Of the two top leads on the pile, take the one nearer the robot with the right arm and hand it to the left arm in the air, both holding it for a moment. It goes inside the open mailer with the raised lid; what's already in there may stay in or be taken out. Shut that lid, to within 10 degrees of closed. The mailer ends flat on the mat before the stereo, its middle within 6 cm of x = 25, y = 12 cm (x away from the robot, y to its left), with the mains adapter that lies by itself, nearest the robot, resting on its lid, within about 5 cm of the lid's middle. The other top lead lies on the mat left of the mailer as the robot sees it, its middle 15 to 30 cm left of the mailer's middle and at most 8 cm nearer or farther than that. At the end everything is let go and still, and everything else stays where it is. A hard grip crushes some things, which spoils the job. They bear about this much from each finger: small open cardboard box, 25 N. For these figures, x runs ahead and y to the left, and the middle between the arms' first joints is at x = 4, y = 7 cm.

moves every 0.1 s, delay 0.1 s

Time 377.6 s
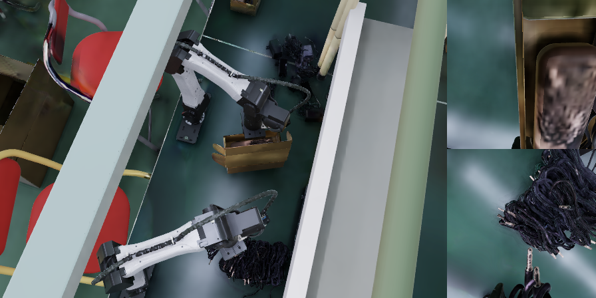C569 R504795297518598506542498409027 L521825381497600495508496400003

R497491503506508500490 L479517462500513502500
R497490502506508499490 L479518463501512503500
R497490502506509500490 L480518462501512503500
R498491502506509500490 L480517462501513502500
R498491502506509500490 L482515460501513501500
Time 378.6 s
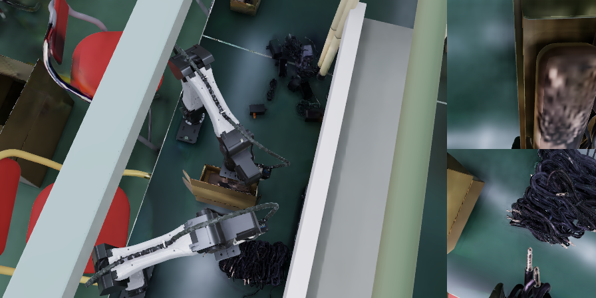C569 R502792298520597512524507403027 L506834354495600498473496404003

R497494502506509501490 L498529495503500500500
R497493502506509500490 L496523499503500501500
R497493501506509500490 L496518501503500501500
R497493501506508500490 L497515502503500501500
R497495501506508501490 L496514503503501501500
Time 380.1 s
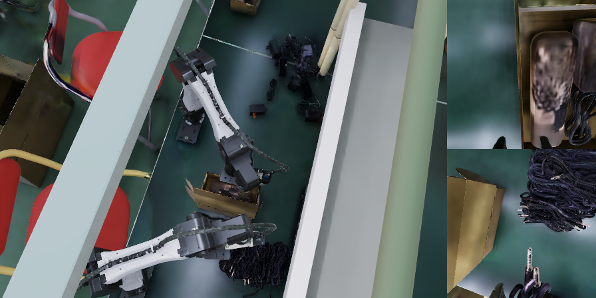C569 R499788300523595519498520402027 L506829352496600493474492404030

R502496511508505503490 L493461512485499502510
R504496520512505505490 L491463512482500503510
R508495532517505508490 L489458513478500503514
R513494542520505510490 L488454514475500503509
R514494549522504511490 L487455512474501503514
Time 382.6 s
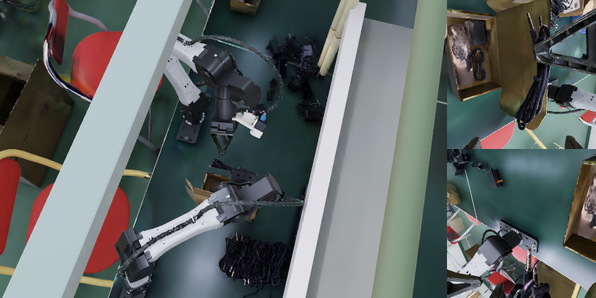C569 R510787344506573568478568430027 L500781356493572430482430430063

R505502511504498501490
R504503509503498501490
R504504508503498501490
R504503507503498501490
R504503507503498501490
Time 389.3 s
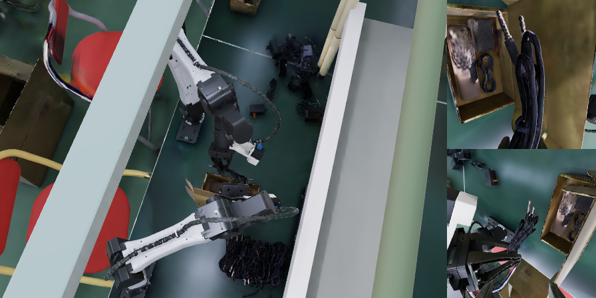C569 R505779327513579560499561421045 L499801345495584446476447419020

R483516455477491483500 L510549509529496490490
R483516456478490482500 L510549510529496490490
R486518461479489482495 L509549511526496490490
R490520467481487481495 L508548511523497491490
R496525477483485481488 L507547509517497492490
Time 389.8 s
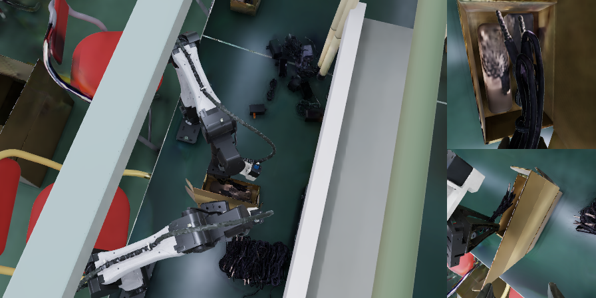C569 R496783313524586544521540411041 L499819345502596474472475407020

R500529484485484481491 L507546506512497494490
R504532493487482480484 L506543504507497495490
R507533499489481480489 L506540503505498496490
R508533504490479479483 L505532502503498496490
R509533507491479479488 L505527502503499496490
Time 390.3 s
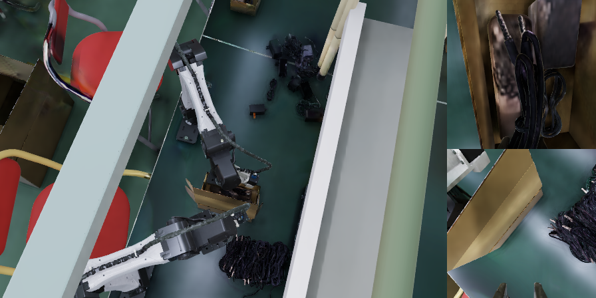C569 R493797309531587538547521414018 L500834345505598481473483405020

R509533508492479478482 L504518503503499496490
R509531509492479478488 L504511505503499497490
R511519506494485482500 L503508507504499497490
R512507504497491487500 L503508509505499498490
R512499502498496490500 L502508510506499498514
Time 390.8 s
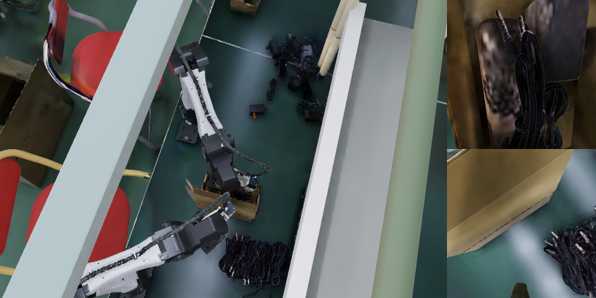C569 R493808311537584540567506426000 L500837343506598479473481406020

R508500500499498494500 L502508511506499498511
R504503499499500496500 L501507510506499498510
R503503498 L500505509505499499500
R502504498 L500503506503500500500
R502502499 L499502505
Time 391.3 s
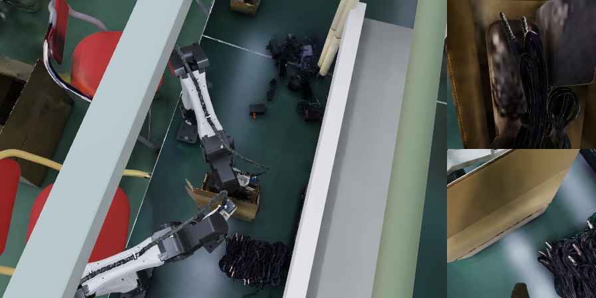C569 R495808311541582541569502427000 L501838345509598482473485405031

L499502504
L500501504
L500487506
L501473507
L502460513499500501500
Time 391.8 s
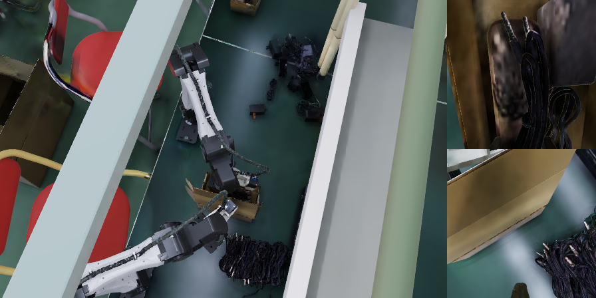C569 R496808311542582540569501427000 L500837346508598484473486405031

L505452514496500501500
L506455513494500501500
L504463512494502502500
L501470510495503502500
L501473507494503502500
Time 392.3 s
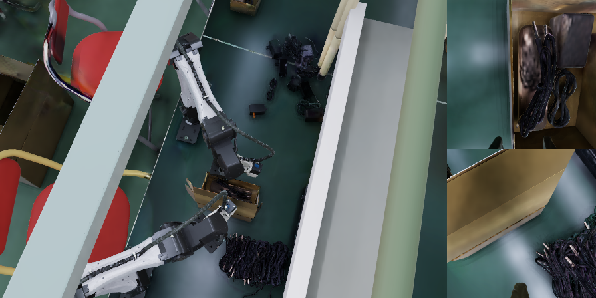C569 R496808311542582540569501427000 L502825353508598483475485404031

L501474503493503502500
L502475500492502501500
L502477498492502501500
L502478497492502501500
L502478497492502500500
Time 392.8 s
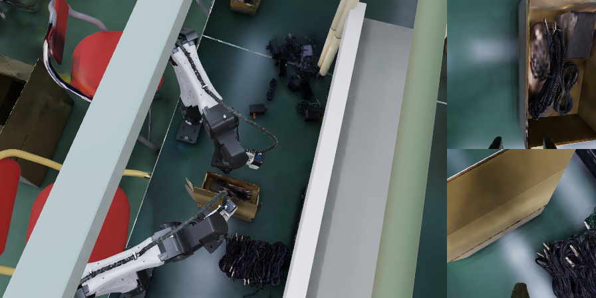C569 R496808311542582540569501427000 L503821357505598481476483405031

L502478496492502500500
L502479496492502500500
L502481494493502500500
L502483493493502499500
L501485492493502499500
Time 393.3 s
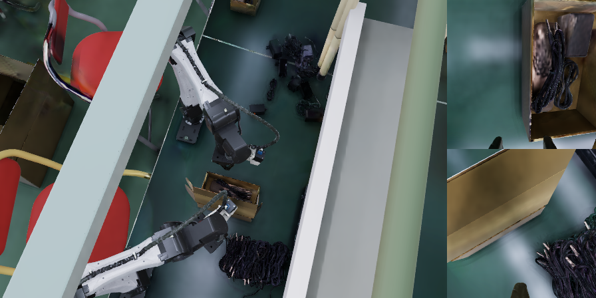C569 R496808311542582540569501427000 L503819358505598480475482405031

L502485492493502499500
L502485491493501499500
L502486492493501499500
L502487492494501499500
L502492495496501499500
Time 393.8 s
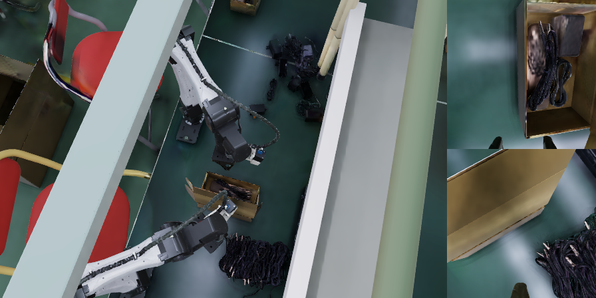C569 R496808311541582540569501427000 L503816357505597476475478406031

L501496496
L501499498
hold
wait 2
R503501513 L507502511503498500500
R508502526 L513503524506496500500
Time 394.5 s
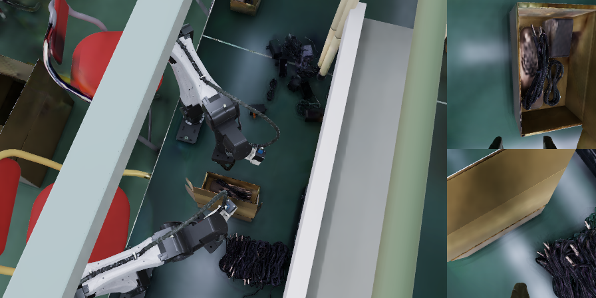C569 R495808312541582540569501428000 L504815356505596474474476406031

R513502536 L517505535509495500500
R521497538500503498500 L515506541511495501500
R526490538502504495500 L514507544512496501500
R528488538503505493500 L513509545513497502500
R526494536503505494500 L512510546513497502500
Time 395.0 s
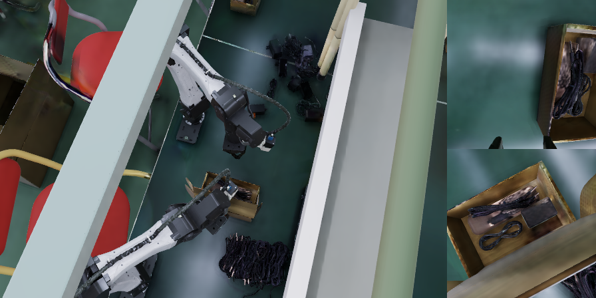C569 R496812327535585540572503430000 L513815369507598482484483403031

R525498536502505495500 L511511546513498503500
R525503535503504495500 L511513546512498503505
R525505535503504494500 L510515545512498504505
R524510532503504494500 L509518544511498505509
R523512531503504494500 L508520544511498507507
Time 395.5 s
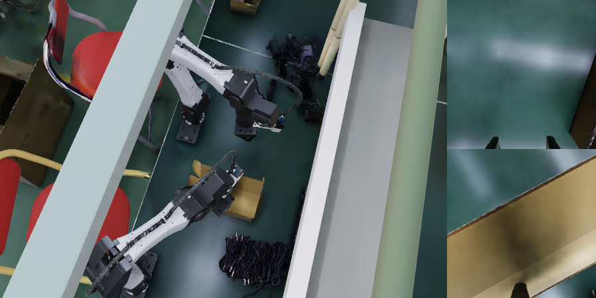C569 R500819339535585538571502430000 L521817385508599491493492401038

R522514527504504494500 L509522543509498508511
R522516525504504494500 L509522541508498508508
R520516520504503494500 L509522539506499508513
R516518516503503495500 L510522537505499507509
R512512509502503496500 L511522537504499507513
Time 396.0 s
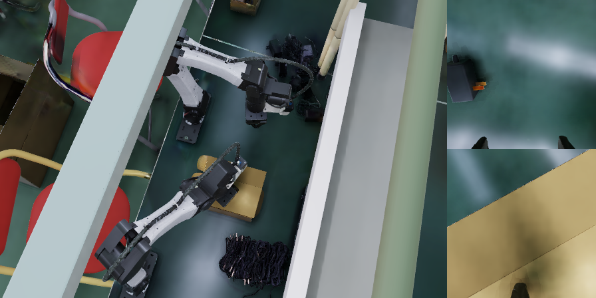C569 R504827347537584540571502429000 L528822401503600497502497400057

R510506506502502496500 L512522536503499507509
R511486498499498498500 L511520532503499507514
R511472491495494501500 L510517527502500506509
R511462487493490503500 L511512523502500504505
R511455483492488505514 L507508515502501502500
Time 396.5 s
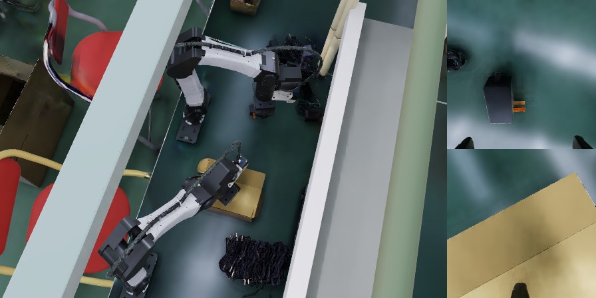C569 R507823347536585539573501431000 L533829413497600499507499400075

R504459477490486507506 L502506508502501502500
R498467476488485509500 L498504502501502503500
R496476469485486510500 L496504501501501503500
R496483463483487511506 L496504501501501503500
R495492467485490510506 L496504501501500503500
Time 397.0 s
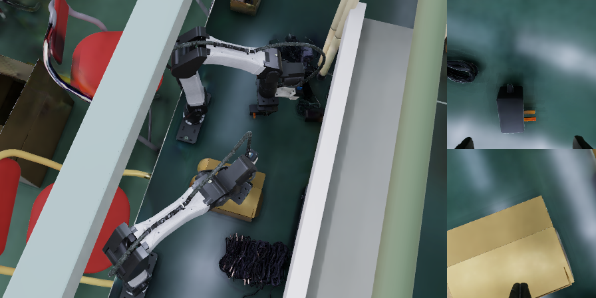C569 R511806339527590534581498442004 L535829415498600499506499400075

R496495464485492509513 L496504501501500503500
R496497461484494508510 L496504501501500503500
R500497455482495506516 L496502500
R504497449481497504511 L496501500
R504498448480497504517 L496501500
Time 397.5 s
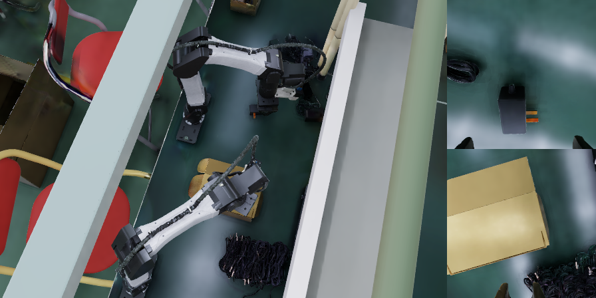C569 R512802325519596520585494447026 L535830415496600500506500400075

R505499448480498503511 L497501500
R506499448480498503516 L498501499
R506498447480498503511 L498501499
R506497450481498503517
R505497456483497503511
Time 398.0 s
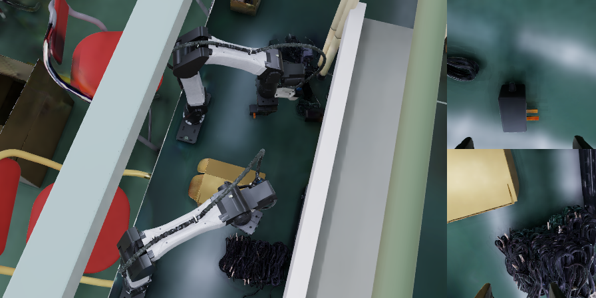C569 R514801308517599500585486450051 L534830415495600500506501400075

R504498463485497503506
R503499474489498502500
R503499477490498502511
R503498479491499502511
R503498479491499502506
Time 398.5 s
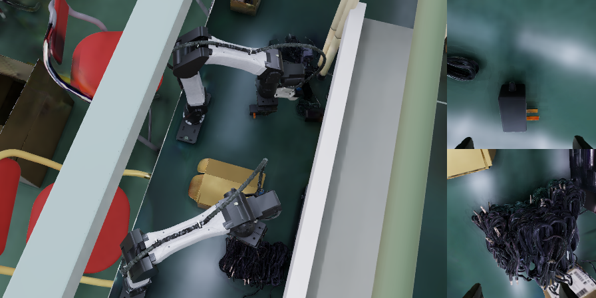C569 R515800299515598489586481453067 L534830415495600500506501400075

R504498480492499502500
R504498482493499501500
R504498483493500501500
R503499483493500501500
R503499484494500502500
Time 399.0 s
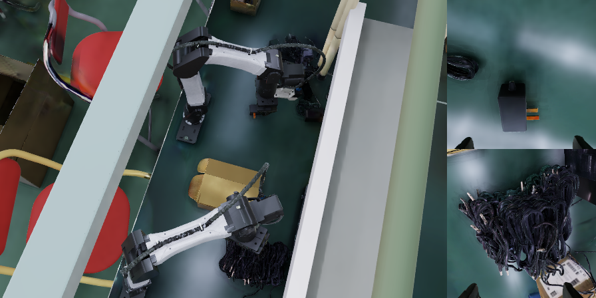C569 R516800294516597483586478455067 L534830415495600500506501400075

R502499486495500502500
R502499489496500502500
R502499492496499501500
R502499493497499501500
R502499493497500501500
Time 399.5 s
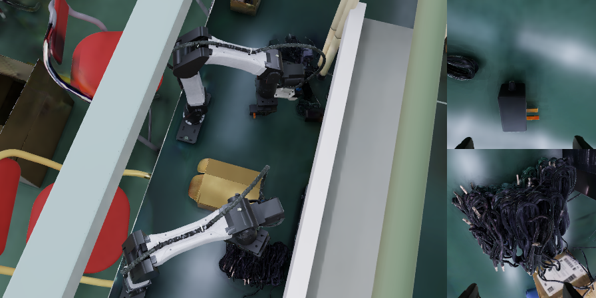C569 R516800293515597481587478455067 L534830415495600500506501400075

R502499494497500501500
R502499494497500501500
R501500496
R500500497
hold
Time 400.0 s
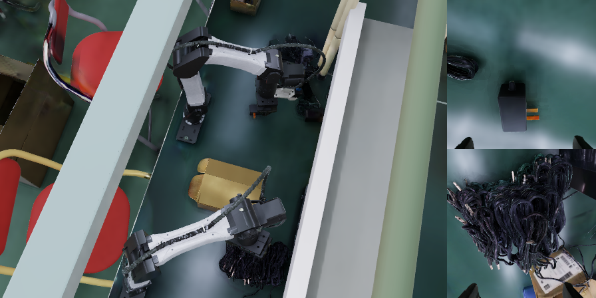C569 R517800291515597479587477456067 L534830415495600500506501400075

hold
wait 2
R502506491501497501500 L497510503
R503512481502493501500 L495521506
R503518472503490502500 L496529506500499499500
R503519472504488501500 L502529506
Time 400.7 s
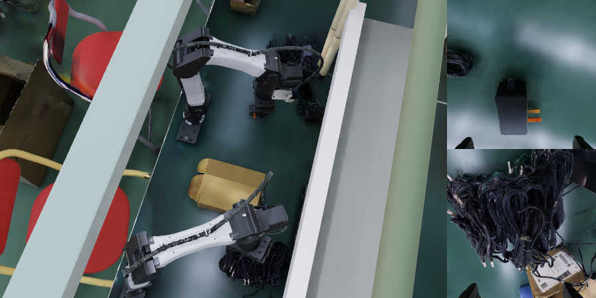C569 R517804284511597478589480458067 L530836416492600500507501400075

R505514480505487498500 L508527504500500496500
R506513487506488497500 L511527503500501496500
R505515497505490496500 L511523503500501496500
R504517503504493497500 L510519503500501496500
R502515506504495496500 L510511502500501496500
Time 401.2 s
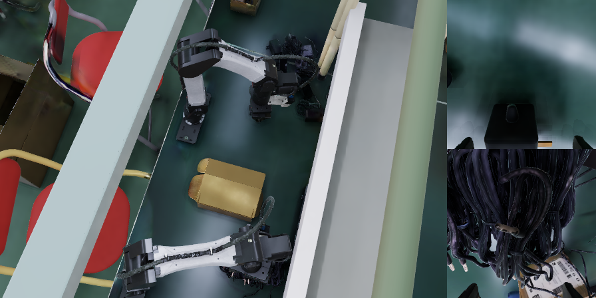C569 R518812276510598481593484467067 L530846417492600500508501400075

R502511506504497496500 L509505502500501496500
R501506506503498496500 L507502502500501497500
R501500507503499496500 L505502502
R500500506503499497500 L503501502
R500500506503500497500 L503501502
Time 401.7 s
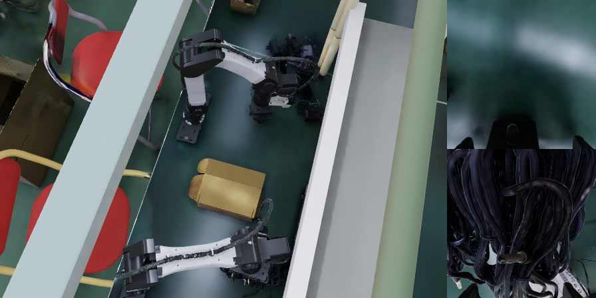C569 R519815276512598482593483469067 L531847417494600500508501400075

R500500505503500497500 L502501502
R500500506503500497500
R500500505503499498500
R500501505503500499500
R500501504503500499460 L500500500500500500460
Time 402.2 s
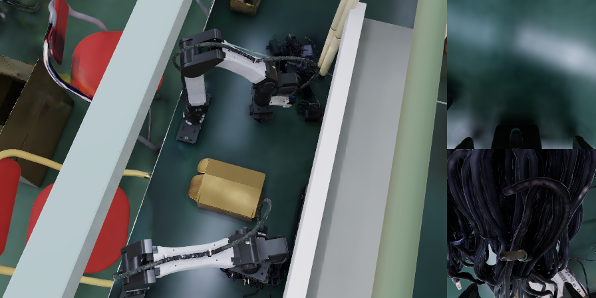C569 R519814276514597483593481468067 L532847417495600500507501400075

R500501504502500500460 L500500500500500500460
R501500502501500500460 L500500500500500500460
R499500500500500500460 L500500499500500500464
R499500500499500500460 L500500499500500500470
R499500499499500500460 L500500499500500500470
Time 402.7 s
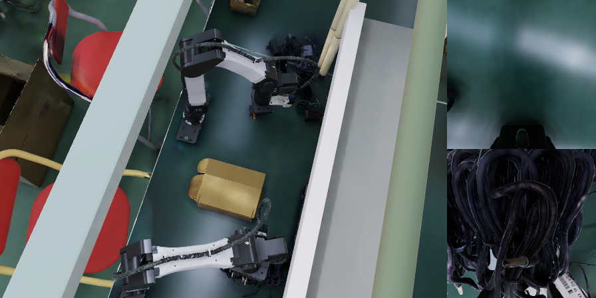C569 R519815277515598485593481468042 L532847417495600501507501400030

L500500499500500500470
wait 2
R498492500499499500490 L500492499
R497484501499497499490 L500484500
R494480503498492496490 L501472502
R492476504498488494490 L502464503
R491477503497487493490 L504461504
R494486500497490496490 L501471503
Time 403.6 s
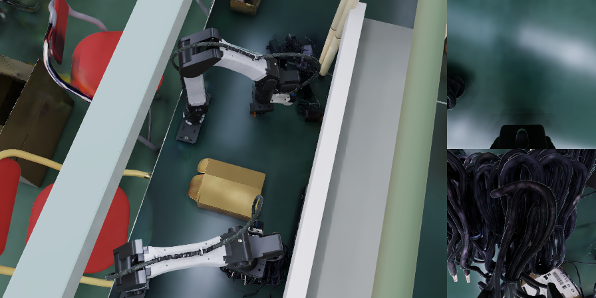C569 R517809279521597487594476475042 L533841418495600500507501400030

R496493500497491497490 L498476504
R498495500496491497490 L497478503
R497494500496491497490 L500476504
R498491500497492496490 L502476504
R499491499497493496490 L502478503
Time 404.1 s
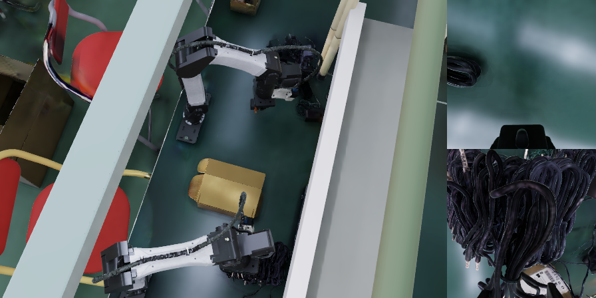C569 R515807280525596488595473484042 L532836418493600500507501400030

R499493499497494497490 L501479503
R499494499497494497490 L501479503
R499494499497494497490 L502479503
R500495498497495497490 L502481503
R501496498497496498490 L502485502
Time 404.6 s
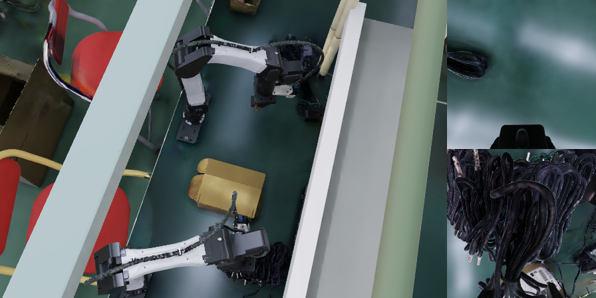C569 R513806281529595489595470491042 L532832419493600500507501400030

R502497498498498498490 L501487502
R502498498498498499490 L502488502
R502498497 L502488502
R502497497 L503488502500500497490
R502497497 L503490502
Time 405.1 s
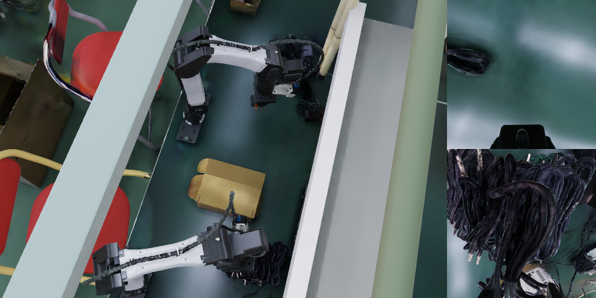C569 R514805281530595489595469493042 L532830419493600500507501400030

R502497498 L502494501
R501497498
R501497499
R501498499
R501498499
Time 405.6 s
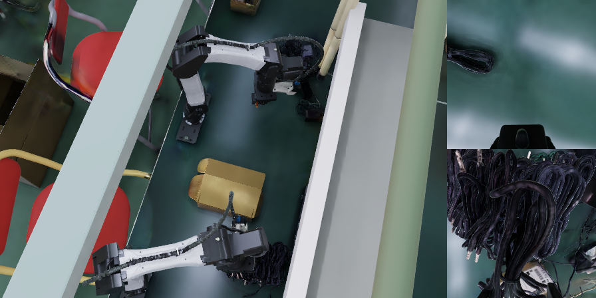C569 R514805281530595488595469494042 L533829420495600500507501400030

R501498500
hold
hold
R501498500
R501498500
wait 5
R500501515500494500490
R501501530501487500490
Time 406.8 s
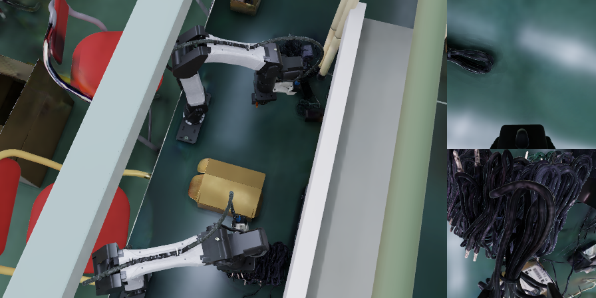C569 R514805281531594488595468495042 L533829419495600500507501400030

R502501542502482500490
R503502547502479500490
R504504547503479500490
R504507548503479502490
R504509549503478503490
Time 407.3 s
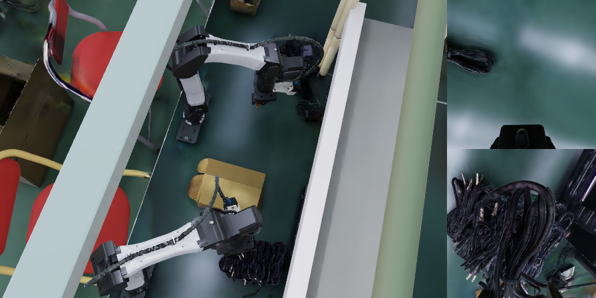C569 R514803297535594497592466518042 L533829419495600500507501400030

R504509550503478503490
R503509550503478502490
R502509550503478502490
R502509550503477502490
R503509551502477503490
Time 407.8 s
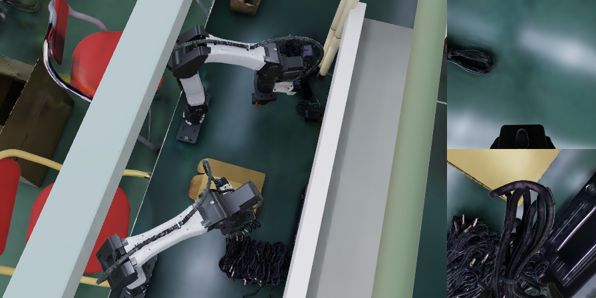C569 R515803315534594509584465542042 L533829419495600500507501400030

R502510551502477503490
R501511551502477503490
R500514550502477503490
R500516550501478503490
R500521550500478503490
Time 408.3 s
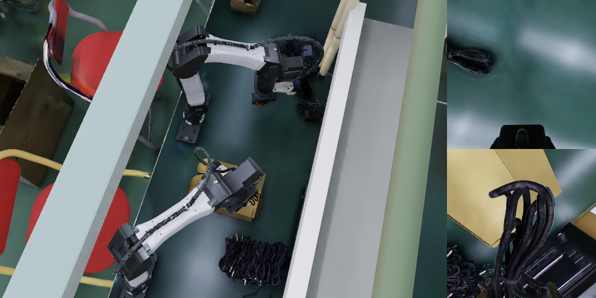C569 R517804334530593520570464562042 L533829419495600500507501400030

R500525549500479503490
R499527547499479504490
R500530545498480503490
R500532545498481503490
R498534543497482503490
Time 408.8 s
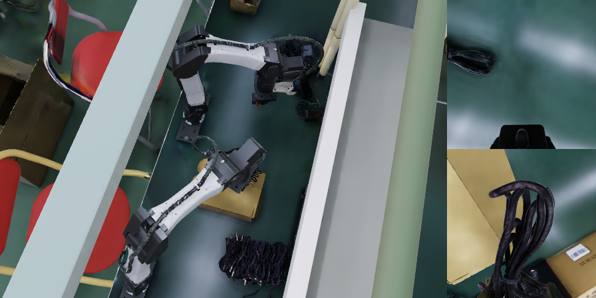C569 R518811351524594525552466578042 L533829419495600500507501400030

R498535542497482504490
R498536542496482503490
R497537540496483503490
R495539539495483504490
R495540539495483504490
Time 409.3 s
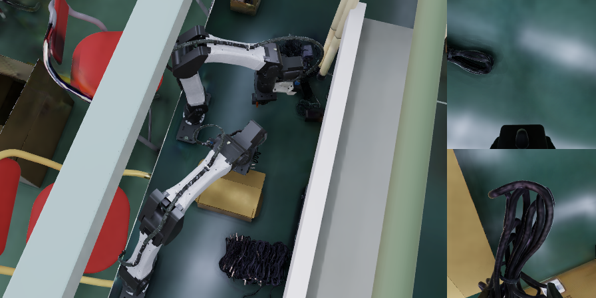C569 R519820368520595526535468588042 L533829419495600500507501400030

R495541537495483505490
R492545531494485505490
R490549526494487506490
R489551517494491506490
R490552512495494506490
